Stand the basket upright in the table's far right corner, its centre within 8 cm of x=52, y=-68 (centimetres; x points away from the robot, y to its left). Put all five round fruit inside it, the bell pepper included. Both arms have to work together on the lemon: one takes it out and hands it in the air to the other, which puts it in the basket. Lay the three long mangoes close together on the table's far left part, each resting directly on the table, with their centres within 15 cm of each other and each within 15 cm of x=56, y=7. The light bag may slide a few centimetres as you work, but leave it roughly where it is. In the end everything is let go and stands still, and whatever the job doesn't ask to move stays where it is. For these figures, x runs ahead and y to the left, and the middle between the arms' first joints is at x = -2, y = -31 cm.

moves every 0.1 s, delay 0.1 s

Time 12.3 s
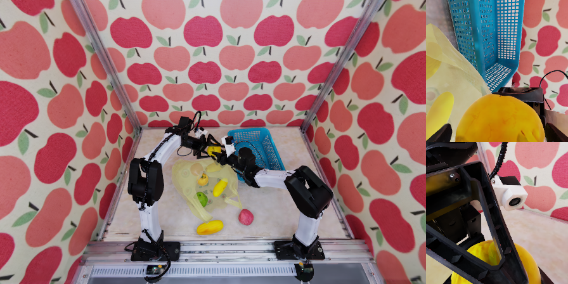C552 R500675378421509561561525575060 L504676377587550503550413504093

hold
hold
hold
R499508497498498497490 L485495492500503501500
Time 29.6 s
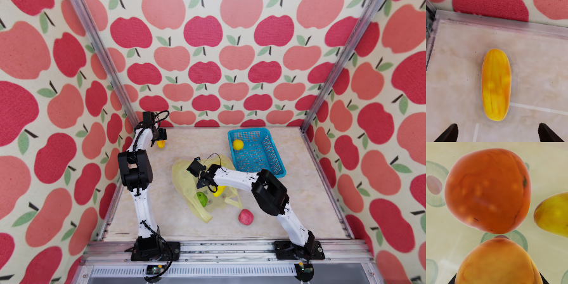C552 R486718358481589543590498543053 L418701419491583555599500517080

R547431515500485501490 L562465463509519501500
R560433521500484501490 L564462464510519501500
R570450518499483499490 L562470463509519501500
R572466513497482497490 L559480460507518501500
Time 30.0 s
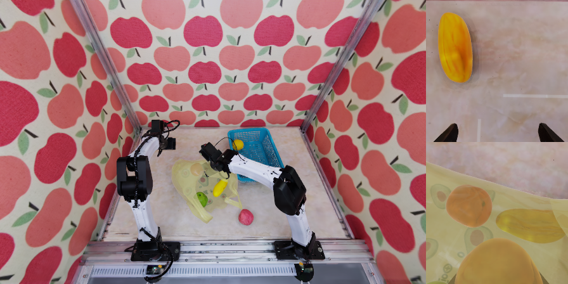C552 R499696366474587541585501552053 L436700403500584555600499501080

R572476509495480496490 L559485458505518501500
R569476508495480497490 L559486457505517500500
R567472513498479499490 L559484458505517500500
R564468518501479501490 L558485457505517500500
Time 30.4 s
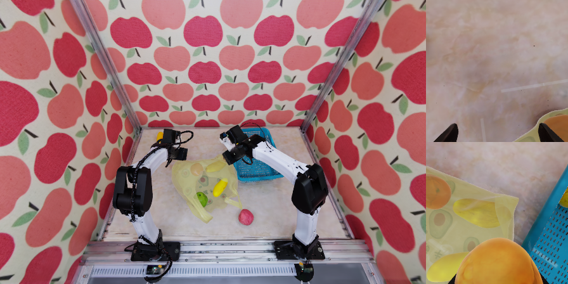C552 R523688375473589535579500561053 L455701388510584553599499483080

R559475530506481503490 L557486456504516500500
R557483539509483504490 L556489455504515500500
R539518534507484503490 L556490455503514499500
R521547530504485501490 L554491455503513499500
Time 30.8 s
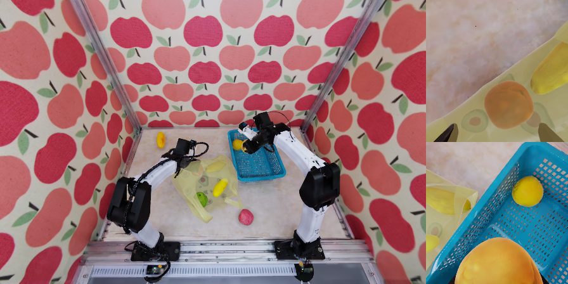C552 R547681388468587537573498569053 L475701372520584550593499464080

R498574520499486501490 L553491456503513499500
R484589510496487500490 L552492455503513499500
R483579505496491501490 L549493458503512499500
R483563504499493502490 L546493460503511499500
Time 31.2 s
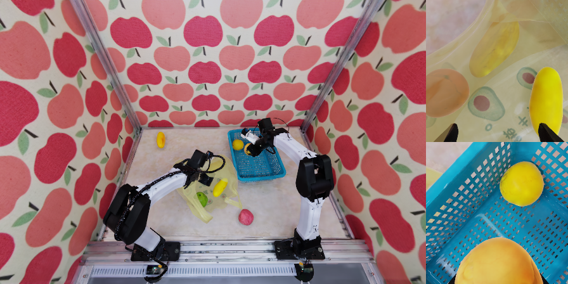C552 R551702394466589531566499575053 L494701356529585544585498447080

R484544503501495503490 L536492470503509499500
R486534501500496503490 L527491479504506499500
R490523498500497502490 L513491491504502499500
R492516496499497502490 L504491499504500499500
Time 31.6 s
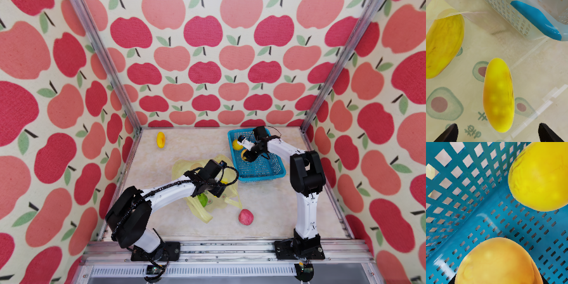C552 R548715395466589529563499577053 L507702344535585539577498437080

R493511494498498502490 L500491502503499500500
R494510493498498502490 L500492502503499500500
R494511493497498502490 L500492502503499500500
R494511492497498502490 L500492502503499500500
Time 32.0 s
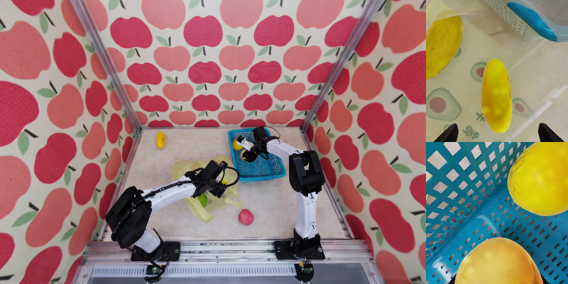C552 R548716396465589530563498577053 L507702344535585540578498437080

R495510492497498501490 L500492501
R497508494 L501492500
R499504497 L501493500
L501496500
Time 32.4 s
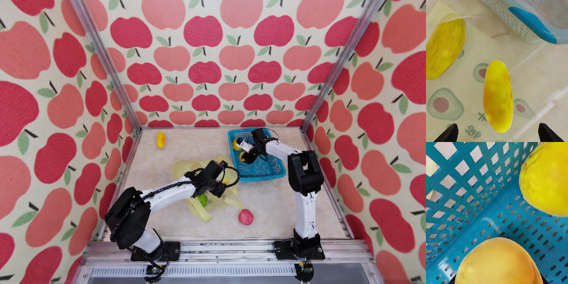C552 R546718394464589528562501578053 L507701345534584542578500437080

hold
hold
hold
R501500500500500500526
R501500500500500500526
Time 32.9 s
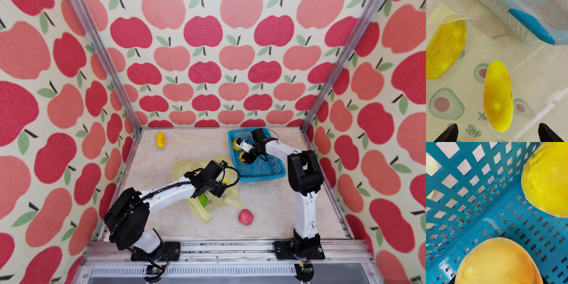C552 R546719394463589527562501579054 L507700344534584542578500438080

R501500500500500500523 L501499501
hold
hold
hold
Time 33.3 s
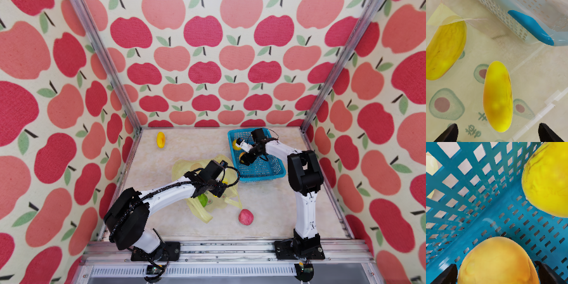C552 R546719394463589527561501579078 L507700345534584543578500437080

R504492492497500499500 L506507507502498497500
R507483485495500498500 L512514513504495495500
R510464483495500499500 L514531515503495496500
R511443486 L512551511500495499500
R511424495503500501500 L506558507498496502500
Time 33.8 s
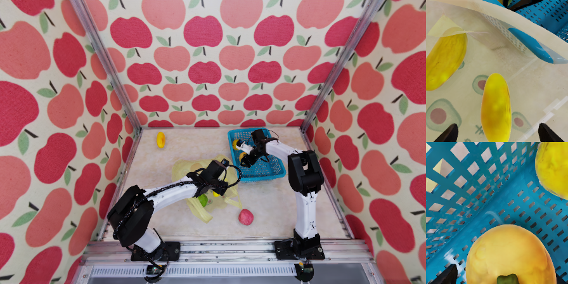C552 R547719389465592520561506579078 L511702348536581546580498440080

R510415502507500502500 L503553505498497502500
R509429502507500502500 L502538505500498501500
R507446499505500501500 L500530503500499501500
R506468496 L498521501
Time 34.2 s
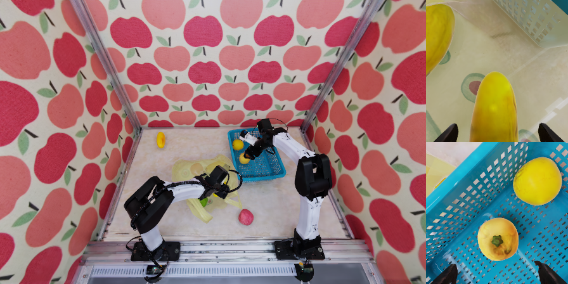C552 R550699391463589526561502579078 L512716350533583545581499442080

R504478496 L497517499
R503480498 L495515498
R502479500503501501500 L494515497
R502479501504501501500 L494516496498499503500
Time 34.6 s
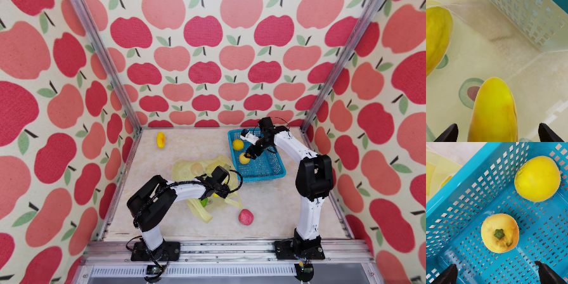C552 R550697390464590524561503579078 L513717351534582546581499442080

R502480502504501501500 L493516496498499503500
R501483503504501501500 L494514496498499503500
R501491502 L496509497
L499503500
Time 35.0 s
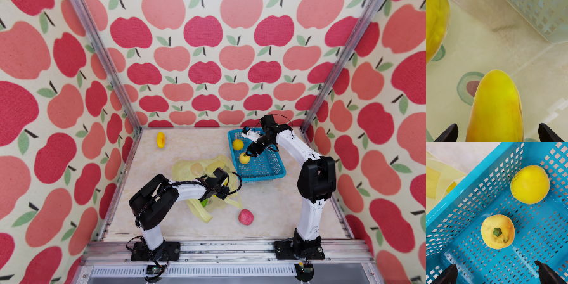C552 R551692390463589528561501579078 L512721350532584545582500442080

R500504500
R500505500
R500505500
R500505500
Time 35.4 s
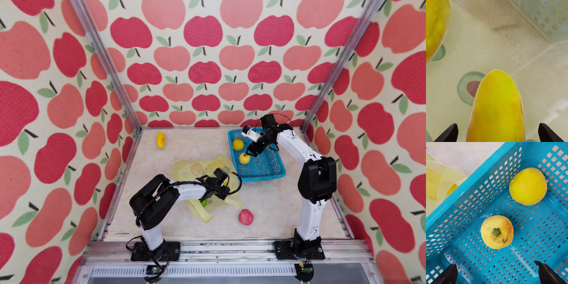C552 R551691390463589528561500579078 L512721350532584545582500443080

R500504500
R500504500
R500504500
R500504500
R500504500
R500504500 L499500499500501500460
R500504500 L499500499500500500460
R500504500 L500500499500500500460
R500504500 L500499500500500499460
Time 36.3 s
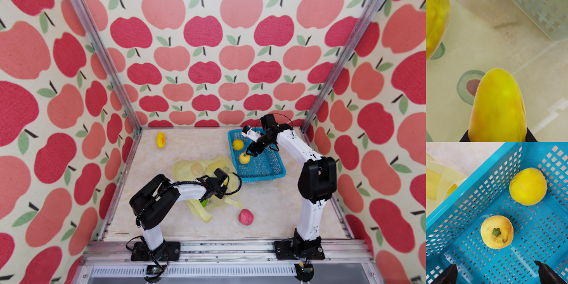C552 R551691390463589528561500579078 L512721350531584545582500443040

R500504499 L500499500500500499463
R500504499 L500499500500500499463
R500503499 L501498500500501500463
R498493500500503500515 L492488494496499504490
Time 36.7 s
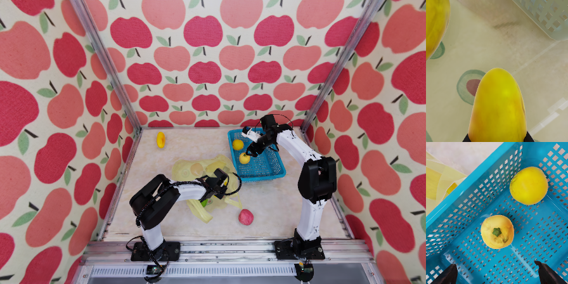C552 R551692390463589528561501579078 L512721350532584545582500443038

R495484500501506500515 L484477488493498507490
R483482487501508500509 L486448493495496506490
R471480475502509500500 L492421501499494502490
R459480461503508500500 L486410522504490497490
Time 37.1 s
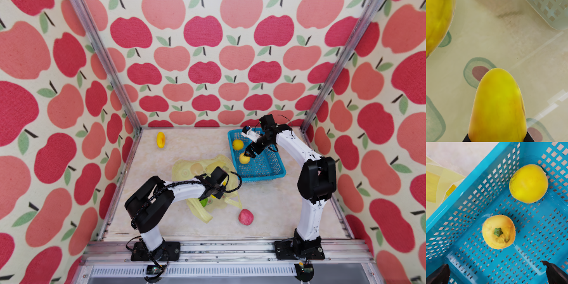C552 R549692389465589528565503576093 L509715347527587541583501444038

R456478456505509501500 L473414535506487495490
R458479459506511501500 L447447544503483498490
R461483462506512501500 L433473548501482500490
R462487464506513501500 L429495547499483501490
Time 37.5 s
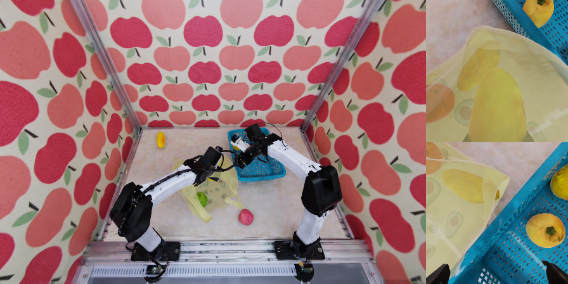C552 R534691372466590527568503573093 L500692360525582551591499458038

R462489463506513501500 L433503546500486500490
R462489463506513502500 L438507547501487500490
R462487464507513502500 L441511550501488499490
R462487465507513503500 L442511553502488499490
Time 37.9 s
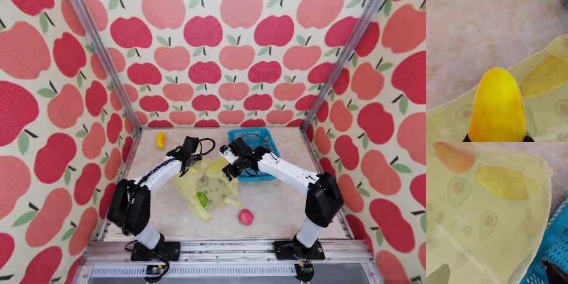C552 R520693356469590529572502569093 L475695374511584552598500479038

R462487465507513503500 L442506558504487498490
R462488465507513503500 L442505560506486498490
R462490465506513503500 L442506562507486498490
R459493466506512503500 L445513560507486499490
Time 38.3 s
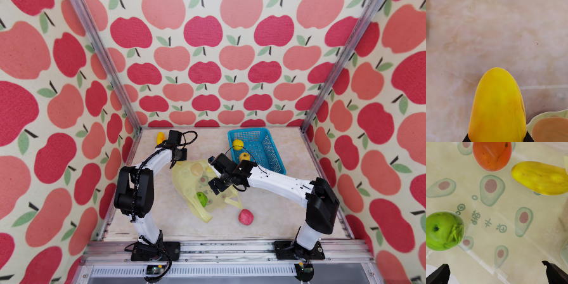C552 R506693340470590532576502565093 L452703389500585552600500499038

R456495468506512503500 L447518560507487499490
R457499473506509503500 L462525550505490499490
R461501478506507503500 L474530542504492500490
R476504491505507502500 L488526528503495500490
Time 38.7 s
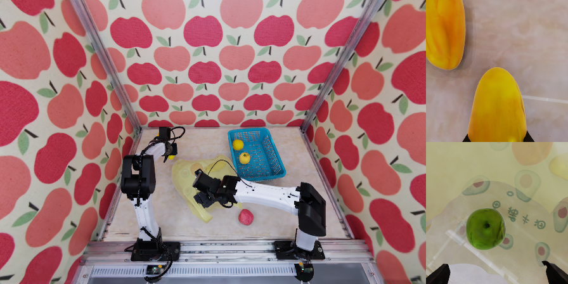C552 R492696326471589535578502562093 L435713404493585552599500514038

R486505502505506501500 L495521520503497500490
R494499508505505501500 L497506515504499500490
R495493509506504502500 L498496515505499500490
R496490509506503502500 L498495512504499500490
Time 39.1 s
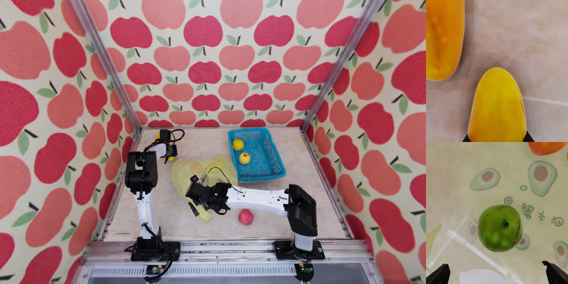C552 R488700323473590535580501560093 L434722407492585551599500517038

R496489509505503502500 L499496510503499500490
R497490508505502502500 L499496509
R497490508505502502500 L499496509
R496490506504502502500 L499496508
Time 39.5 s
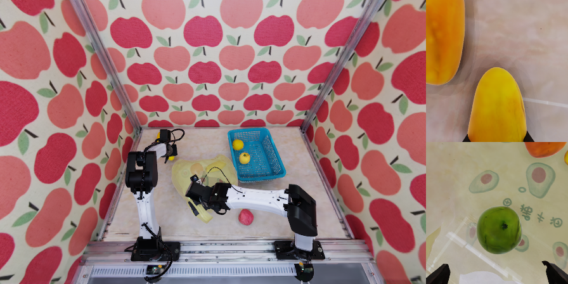C552 R488700324473589537581500559093 L434721408492585553599499517038

R497491505503501502500 L499497505
R497493503 L499497503
R499497501 L500498501
R500499500
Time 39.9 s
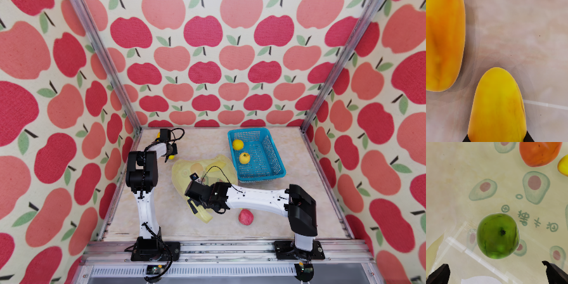C552 R487698325472587540582500558093 L434721410491584554599499517038

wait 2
L500499500500501500537
L500499500500501500537
L500499500500501500532
hold
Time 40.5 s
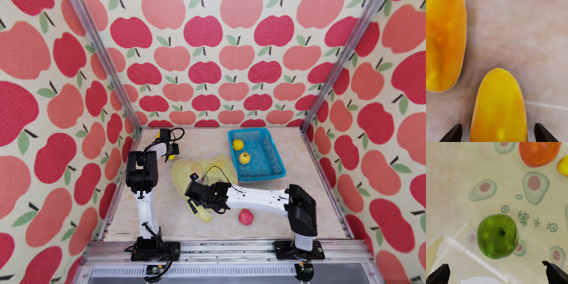C552 R487698325472587540582500558093 L433721410491584554598499517073

hold
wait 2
R494508503501500502500 L501492492498500500500
R487517507502499504500 L501485484495500500500
R488534510501500503500 L502466479495500500500
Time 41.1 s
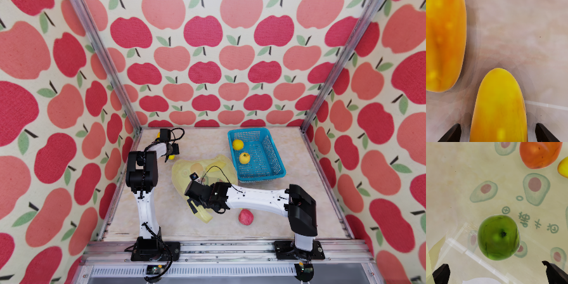C552 R486697326470586541582501558093 L433721409491584553598499517074

R492553510500499499500 L503445477
R499560509498500495500 L504428482502500500500
R501556508498499495500 L504423486505500500500
R501541505499499497500 L503440488504500500500
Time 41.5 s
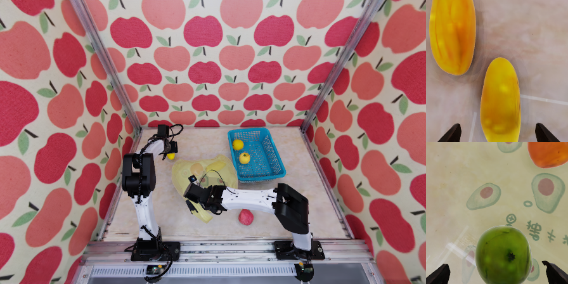C552 R483709328470586541582501557093 L434708405491585552598500517074

R501532503499499498500 L503459488
R502523501 L503480488
R503519500498499497500 L503490488
R505517499498499497500 L503493490
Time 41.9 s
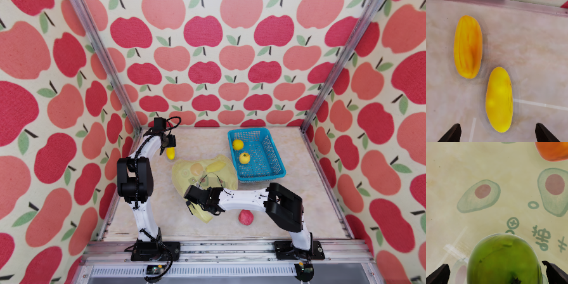C552 R482715330470586542582501557093 L434696405491583555598499517074

R506516498498499497500 L503491492
R506516498498499496500 L502490494
R507517498498499496500 L503490495
R506515498498499496500 L502489496
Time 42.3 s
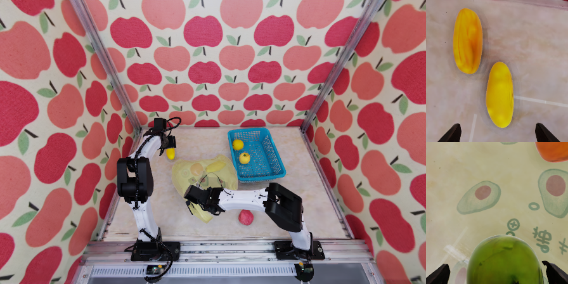C552 R482716330470586542582501557093 L434697403491584553598500517074

R505511498498499497500 L502491497
R502504498 L500495499
hold
L499503500
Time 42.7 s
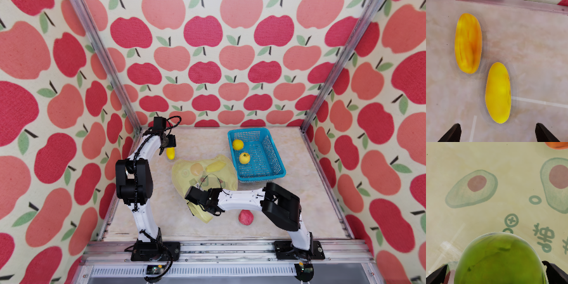C552 R484719330472587540582500558093 L435694402491584554599499517074

L499503500
L499502500
L499502500
L499502500
L499503500
L500502500
L500502500
L500502500
R500499500500500500460 L500502500
R500499500500500501460 L500502500
R499499500500500501460 L500502500
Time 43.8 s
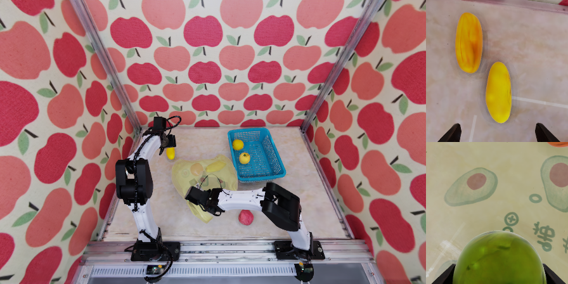C552 R484719330472587540582499558070 L434694402491584554598499517074

R499499500500500501460 L500502500
R499498501500500501460 L500502500
R499498501500500501460 L500502500
R507484498499501497490 L510502495500508500520
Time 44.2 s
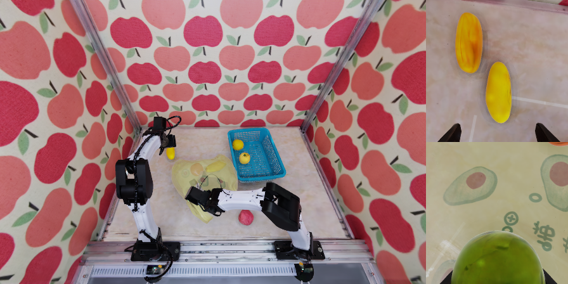C552 R484720329472588540582499558064 L434694402491584554598499517074

R516470495498502493490 L520503489500515501520
R516442502499504495490 L533504478499523501511
R510416511501505501490 L543500470499529500500
R517408530504508506490 L549493467501532499500
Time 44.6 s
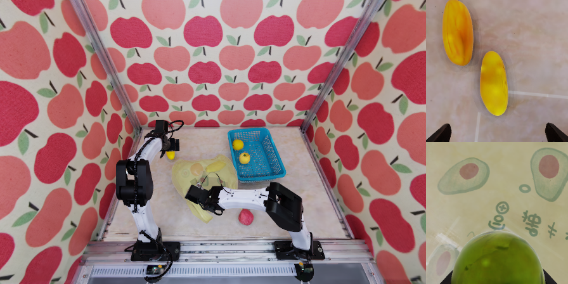C552 R487713329478590538582496558064 L439698398495586551600501507093

R531416544505510507490 L550492467502534498500
R552442554504512503490 L550495465501534498500
R560462557503511500490 L550498464500535499500
R562475557502510500490 L549500463500534499500
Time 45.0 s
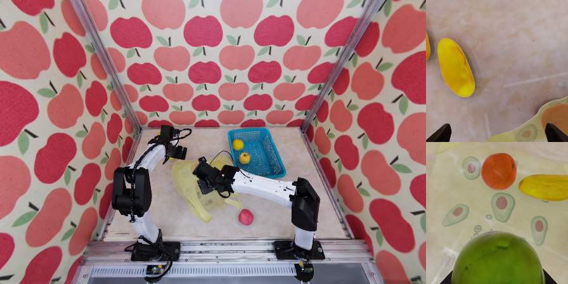C552 R497690344476586545588500547064 L453697387510587549597501477093

R562482555502509500490 L549500462499534498500
R562485553501508500490 L545500464499530498500
R560485554502508500490 L541500466499528498500
R559484555502508501490 L532501471498522498500
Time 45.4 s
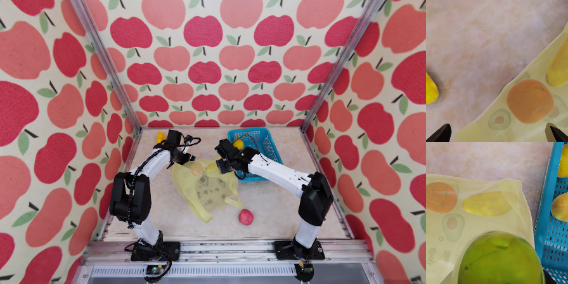C552 R518686364484587548594499533064 L467697378524587543587501450093

R558481556503508501490 L524501476498517498500
R555478560505508503490 L515500483498511498500
R552479565506508503490 L509500486499508498500
R550493569506509502490 L506499489499506498500
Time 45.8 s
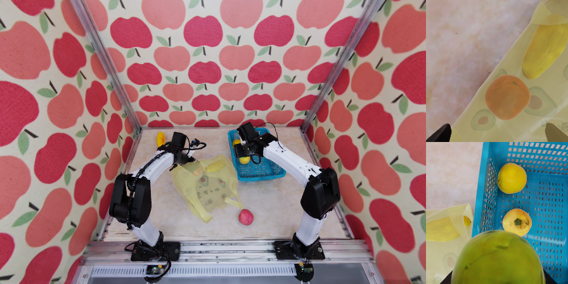C552 R540682383490585551598499519064 L473698374529587539579501439093

R549503573507509502490 L505499490499505497500
R543522571507510502490 L506499491499504497500
R537533570508511502490 L506499491499504497500
R523549559507509502490 L505499492499504498500
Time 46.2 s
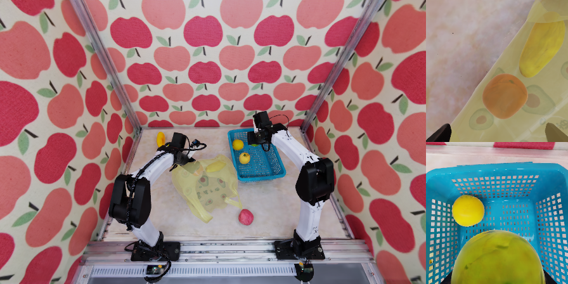C552 R559687404497584554600500505064 L473698372530587538578501438093

R512559551507507502490 L504499495499503499500
R503558540506505501490 L502500497
R500556531505503501490 L501501498
R500544523503502501490
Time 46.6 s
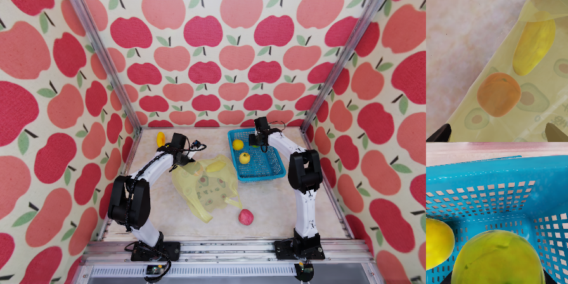C552 R564707416501584554600500499064 L474697371532587537576499435093

R500534518503502501490
R501517515504502501490
R501506513505502501490
R501500510504502501490
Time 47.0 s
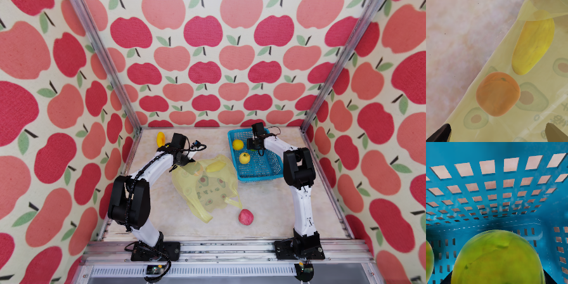C552 R564718418501585553600500499064 L474697371532587536576499435093

R501501508503502500490
R501502507
R501502506
R501502506
